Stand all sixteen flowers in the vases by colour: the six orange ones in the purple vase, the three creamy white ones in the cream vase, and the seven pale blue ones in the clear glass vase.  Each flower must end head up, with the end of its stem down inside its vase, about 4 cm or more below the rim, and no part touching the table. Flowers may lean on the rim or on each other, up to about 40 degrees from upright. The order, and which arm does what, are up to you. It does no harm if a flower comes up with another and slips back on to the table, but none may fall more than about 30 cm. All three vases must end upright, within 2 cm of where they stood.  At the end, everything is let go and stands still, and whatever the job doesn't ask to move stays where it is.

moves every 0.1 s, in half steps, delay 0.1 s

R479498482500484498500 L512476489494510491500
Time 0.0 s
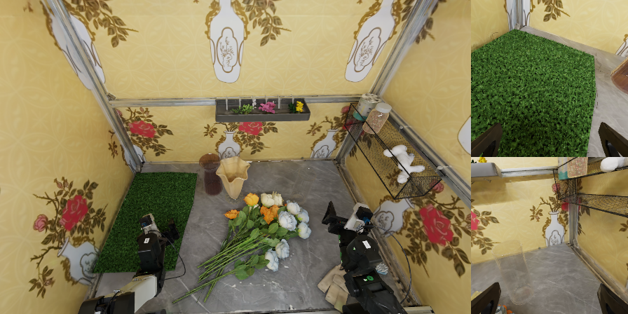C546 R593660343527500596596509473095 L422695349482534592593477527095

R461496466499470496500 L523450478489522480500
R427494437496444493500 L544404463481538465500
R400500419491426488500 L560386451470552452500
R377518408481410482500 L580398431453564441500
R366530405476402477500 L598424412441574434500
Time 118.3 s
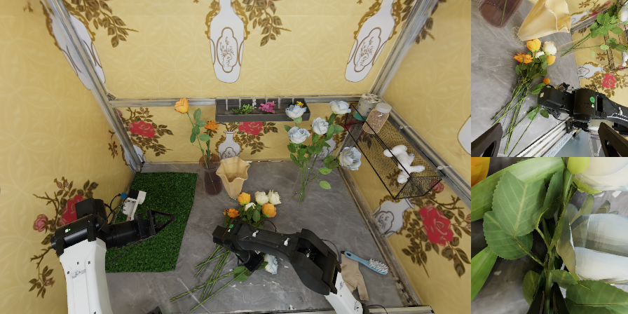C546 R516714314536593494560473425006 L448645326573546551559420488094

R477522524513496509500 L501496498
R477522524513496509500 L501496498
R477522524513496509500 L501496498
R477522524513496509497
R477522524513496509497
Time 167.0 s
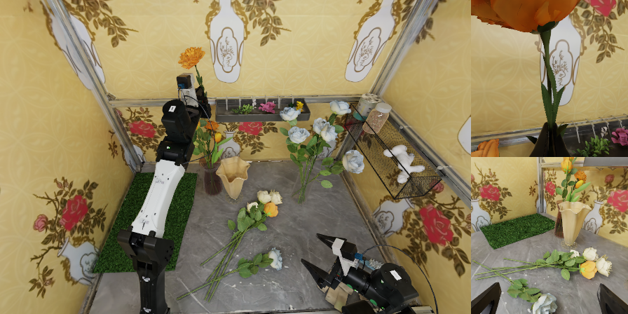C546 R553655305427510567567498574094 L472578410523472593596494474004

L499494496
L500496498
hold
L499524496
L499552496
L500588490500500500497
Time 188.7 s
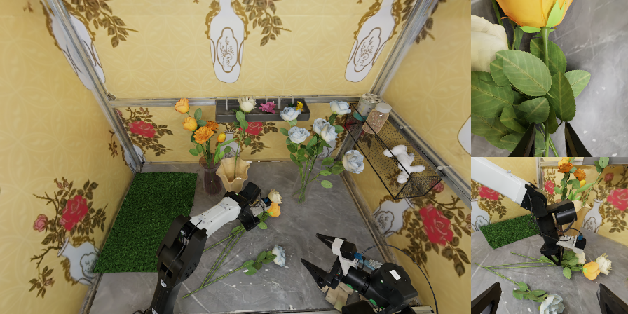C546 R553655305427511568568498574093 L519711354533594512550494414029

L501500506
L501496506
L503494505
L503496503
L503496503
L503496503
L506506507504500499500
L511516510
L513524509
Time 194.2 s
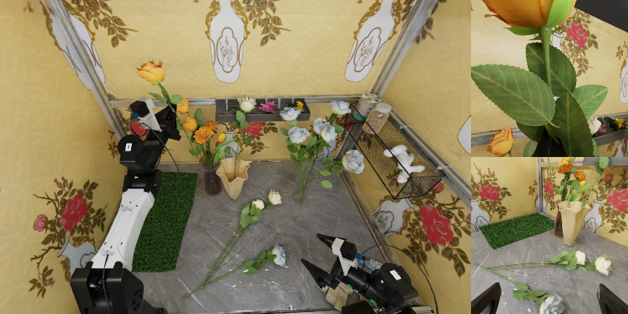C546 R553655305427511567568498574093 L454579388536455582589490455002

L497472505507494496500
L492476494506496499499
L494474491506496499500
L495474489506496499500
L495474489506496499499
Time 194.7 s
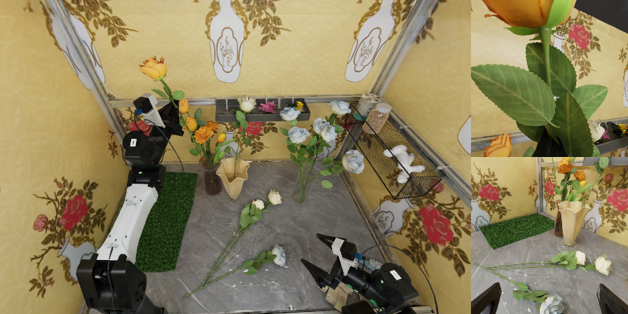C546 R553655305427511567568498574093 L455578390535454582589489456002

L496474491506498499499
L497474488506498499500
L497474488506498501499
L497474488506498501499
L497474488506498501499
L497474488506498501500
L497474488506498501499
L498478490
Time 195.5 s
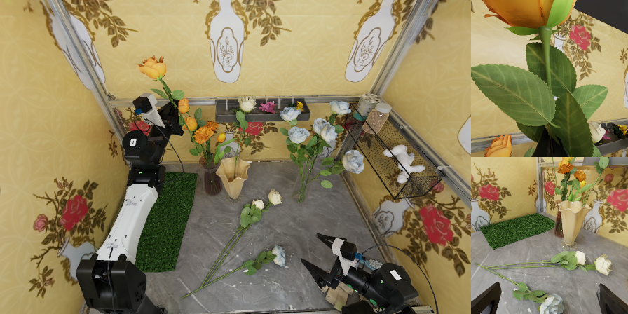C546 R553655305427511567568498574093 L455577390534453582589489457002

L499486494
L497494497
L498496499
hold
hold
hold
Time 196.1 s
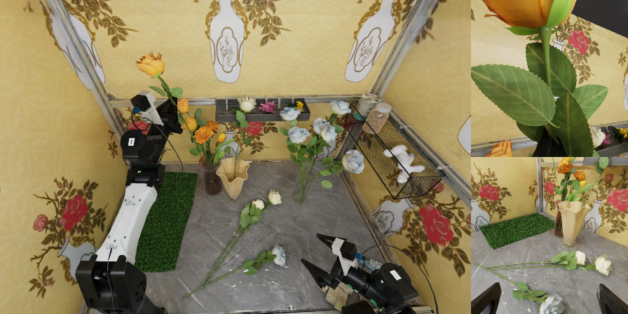C546 R553655305427511567568498574093 L454574389534452581590490457002

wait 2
L503530503
L508558508501500498499
L516602515
L522622513505500497499
L520610507510500498499
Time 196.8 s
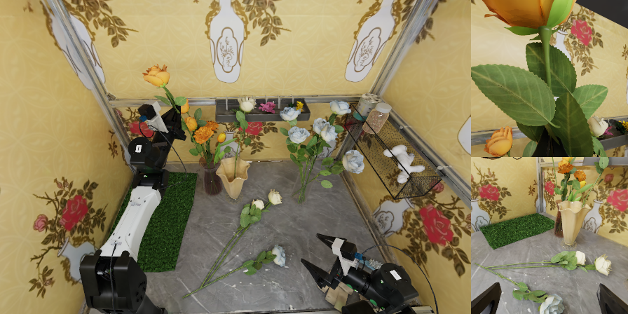C546 R553655305427511567568498574093 L456586392533454582590488457002

L516594506514500497499
L514588509514498499499
L514590509512498499499
R483508514485512499500 L517604510508500500499
R463514527471524499500 L517614512506500501499
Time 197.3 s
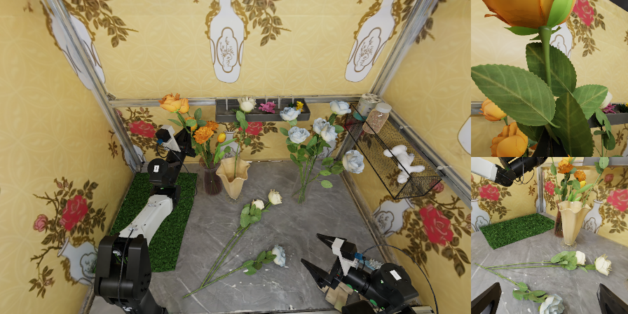C546 R553655305427511567567498574093 L459608395533453582590489457002

R439524556446548497500 L518624514
R443532596429580495500 L520628514
R447536620420604491500 L519622512506500501499
R453534622422612494500 L515626513
R455536603423610496500 L509612512497498505499
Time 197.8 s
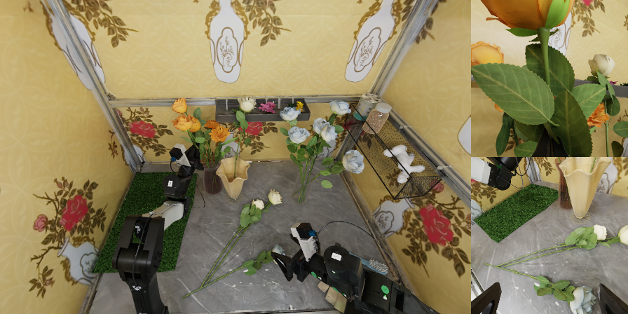C546 R532660312441546567580519558093 L463631400533452581589489456002

R455550585419602497500 L509586502497498505499
R448580572415596496475 L506540492503500503527
R440606566412590493475 L505518488504500501527
R444634557406586488462 L494512466500500500518
R445644544404582486475 L484510444494500501500
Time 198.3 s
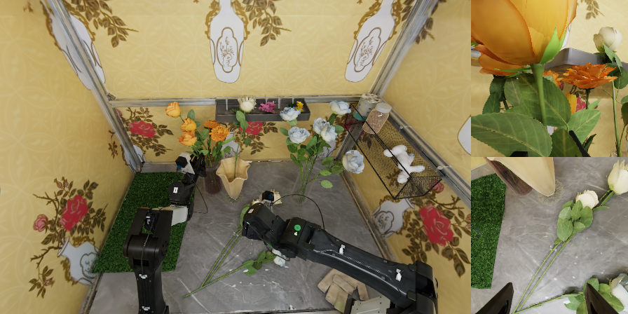C546 R510669334479580556595530493063 L464642402533453582590490458027

R459638526406576488468 L471502414492500502500
R470628513412568486480 L462466392499502502500
R497618495430550484487 L457452383
R512610483447536484500 L457460381502502500500
R532610470463520482500 L469484382475516492514
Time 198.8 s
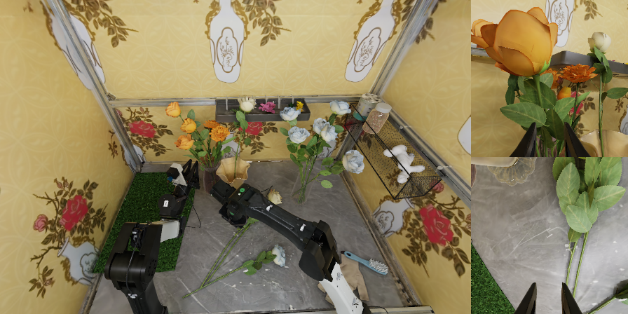C546 R494692348493598520583517446024 L458642385532458585591489460027

R529606476476512485500 L477496380451528483513
R528604487484508485500 L482506375425536477520
R524598496489506488500 L490528373401542474514
R519574502491506490500 L497570377378546474521
R522556499491506490500 L500606381361550472514
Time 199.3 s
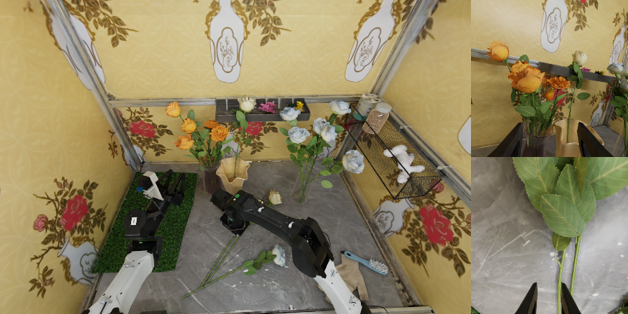C546 R494706345496599511580509441023 L450628359540473588585476454057

R524542496491504490500 L501612374352550468520
R529536493491504488500 L502600347349552464513
R533536490490504486500 L509580333360550464516
R535536490490504484500 L515564322369550462510
R535536490490504484500 L520554328384546462510
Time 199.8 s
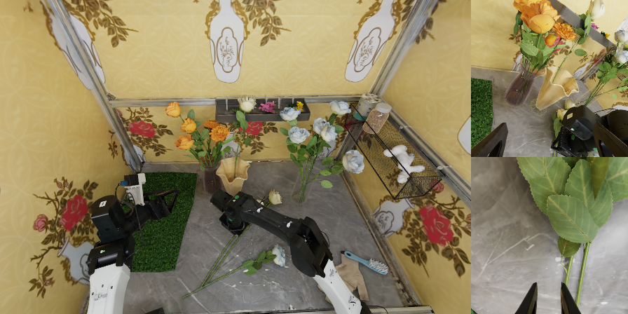C546 R493707346494599512580511441023 L445637347553522582576444466087

R534536488490504484500 L525546338396542461506
R534536488490504484500 L531532363419534464500
R535536490490504484500 L537516390443528469500
R535536490490504484500 L540506420467520473500
R535536490490504484500 L537504448482514478500
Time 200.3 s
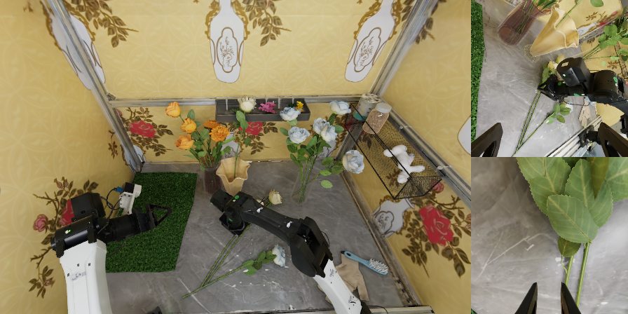C546 R493708346494599512580511441023 L445645329567549556565425487094

R535536490490504484500 L524498470491508481500
R535534490490504484500 L516496482496504484500
R534534488490504484500 L514494488497502486500
R528526489491502488500 L513494493499502488500
R522518490493502489500 L511494493499502488500
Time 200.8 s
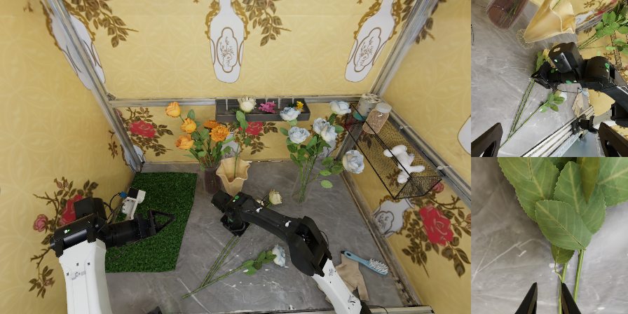C546 R495710346497600509579508440023 L447645326570549552563424487094

R519514491496502491500 L511494493499502488500
R519514491496502491500 L511494493499502488500
R519514493496502491500 L511494493499502488500
R517512494496500491500 L511494493499502488500
R517512494496500493500 L509494494497500488500
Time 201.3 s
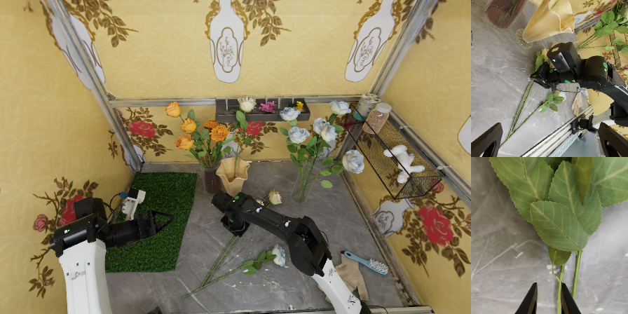C546 R495710346498600509579507439023 L447645326570548552563423487094

R517512494496500493500 L507496496498500490500
R517512494496500493500 L507496496498500490500
R515510494496500493500 L505496497498500490500
R515510494496500493500 L507496496498500490500
R513508495496500493500 L505496497498500490500
R513510495496500493500 L505496497500500492500
R513508495497500495500 L505496497500500492500
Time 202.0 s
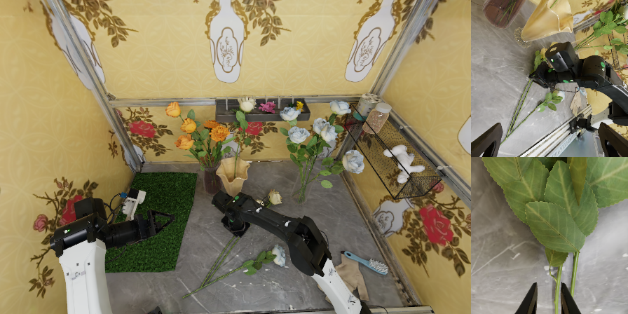C546 R496711345498600508579506439023 L447645326571548552562423487094

R512508497497500495500 L505496497500500492500
R512508497499500494500 L505496497500500492500
R512508497499500494500 L505496497500500492500
R509508496499500494500 L505498497498500492500
R509506496 L503500497
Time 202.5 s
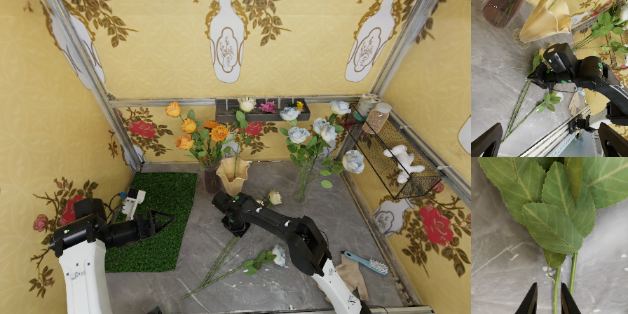C546 R496711345499600508579506439023 L448644326572546552561422487094

R510506498 L503502497
R512508497499500494500 L501504498
R510506498 L501504498
R513518495496500493500 L501504498
R515528494496500493500 L502504500
R516536496496500493500 L502504500
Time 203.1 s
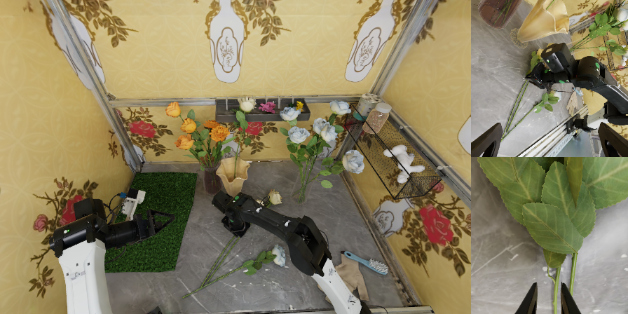C546 R496711345499600508579506439023 L448644325572545552559421487094

R514538497498500492500 L502504500
R509534502 L502504500
R505532503 L502504500
R503532505 L502504500
R505532505 L500504500
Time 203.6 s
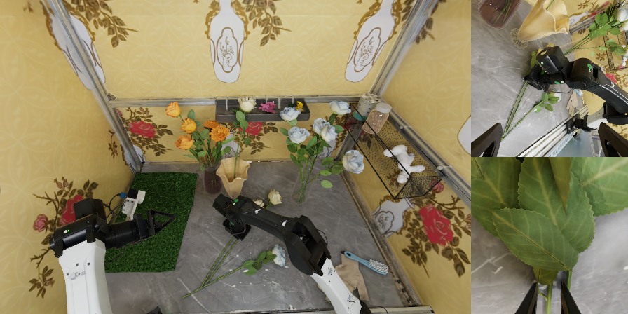C546 R497716344501600506579503439023 L448644325572546552559421487094

R505526505
R507524504
R507524502501500496477
R507524502501500496477
R503522505501500498493
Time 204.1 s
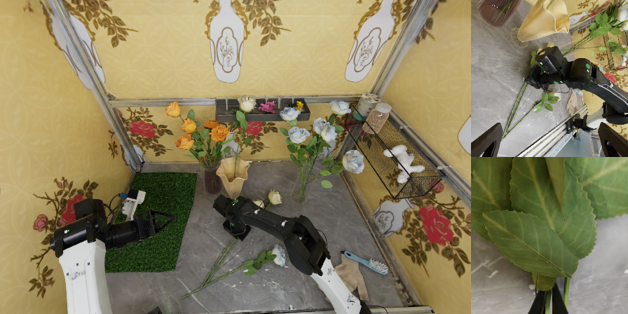C546 R498717344502600506579502439006 L448644325572545552559420487094

R503522505
R503522505
R503522505
R503522505
R503522505
R503522505
R503522505
R503522505
R503522505
R503522505
R503522505
R512496505507500494497
R520470505512500491497
R530434505519500485497
R540398505526500481497
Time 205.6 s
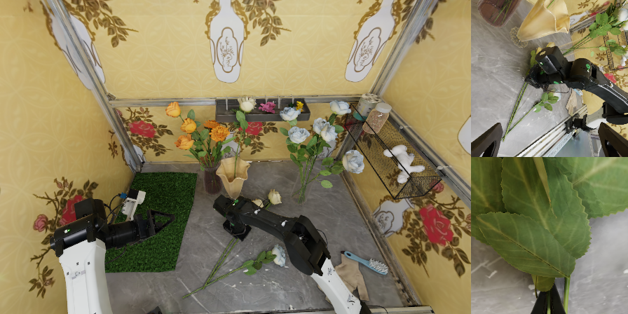C546 R498717344502600506579502439004 L448644325573546551559420487094

R547364505534498479497
R541344500535496481497
R532324496540490488497
R530314495544484494497
R531306491548480493497
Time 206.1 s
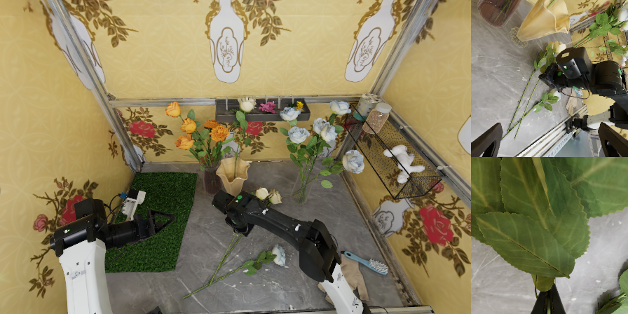C546 R503697344510597523581506441004 L448644325573546551559420488094

R529298491550476494497
R527296491552472494497
R531298491552472494497
R533298492551472492497
R533298492553474491497
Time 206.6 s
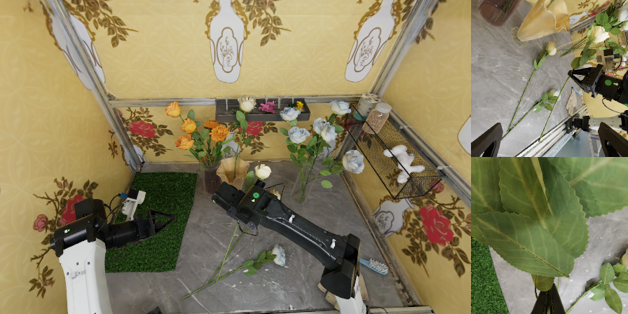C546 R504662342503586550588522458004 L448644325573546551559420488094

R535300500553472491497
R538304503555472491497
R540326513555474491497
R535354518554476487497
R529358534571468487497
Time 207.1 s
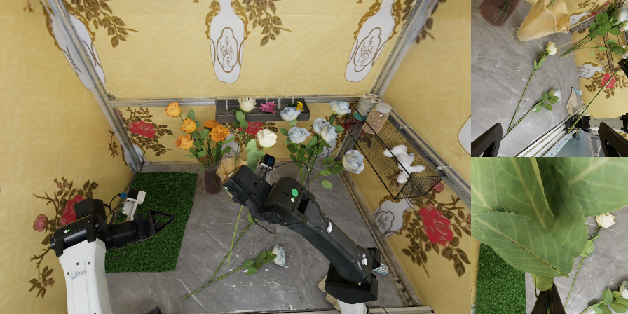C546 R507628342491567574593532482004 L448644325573546551559420488094

R520332551590460497497
R518298568609454507497
R510252584623448522497
R495244590627442523497
R486252586630438518497
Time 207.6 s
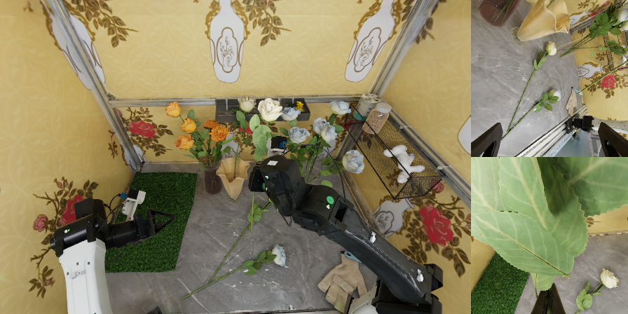C546 R514609352474531591595526518004 L448644325573545551559420488094

R463286585614442512497
R440318576596446506497
R416378568566458501497
R409428559542468496497
R429454538526478496497
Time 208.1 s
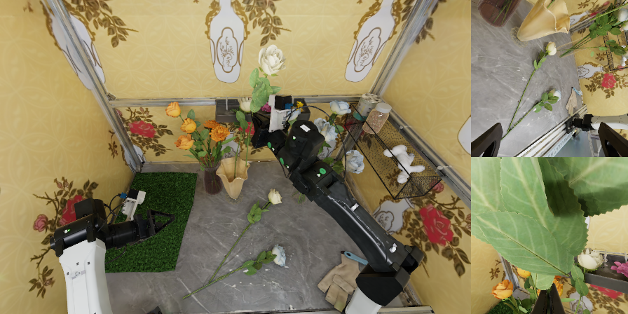C546 R509586377451486586585513551004 L448644325573545551559420488094

R449460527517484496497
R474466504514490497497
R492470492510494500497
R501478487508496498497
R503476487508496500497
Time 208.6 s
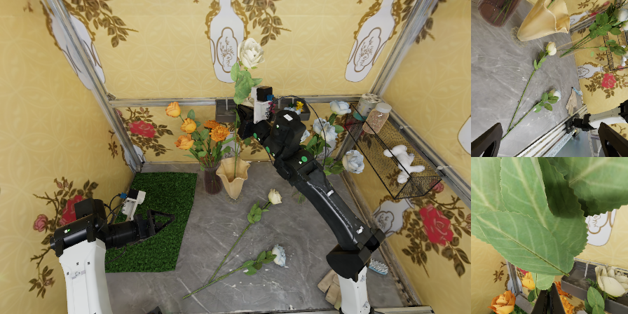C546 R500585384445483581582508557004 L448644325573545551559420488094

R503472487509496502497
R505470486509496502497
R505470486511498502497
R505468486511498503497
R505466486511498503497
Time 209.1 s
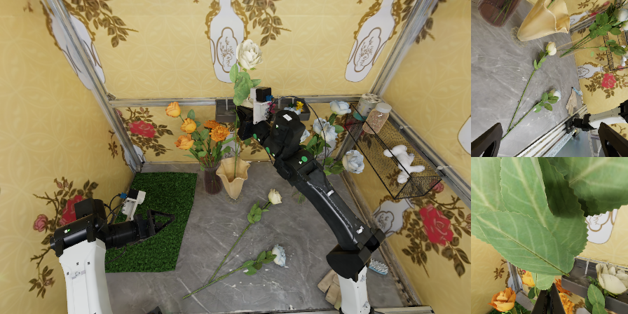C546 R500585384444484581581508558004 L448644325573545551559420488094

R505466486511498503497
R505466486511498503497
R505466486511498503497
R505466486511498503497
R505466486511498503497
R505468486509498504497
R503472489509498504497
R504478491507498504497
R502484493505498503497
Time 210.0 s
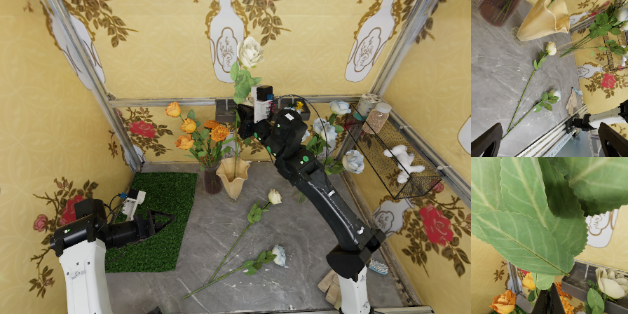C546 R500583383444482580581506558004 L448644325573545551559420488094

R503486495
R503488495
R503488495
R503490497
R503490497
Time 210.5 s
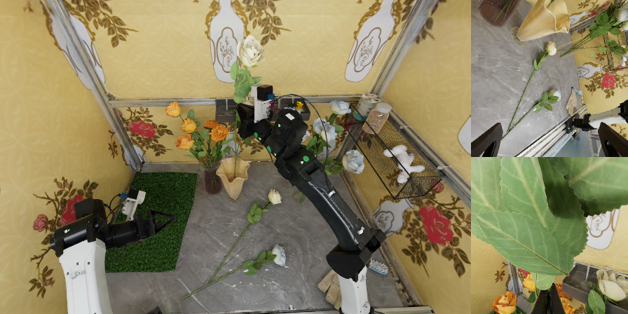C546 R500583383443481580581506559004 L448644325573545551559420488094

R503490497
R503490497
R495516505500500500497
R487542513496500499497
R474582527491500496497
R468600530486500495497
R477590524489500498497
R486578520493502504497
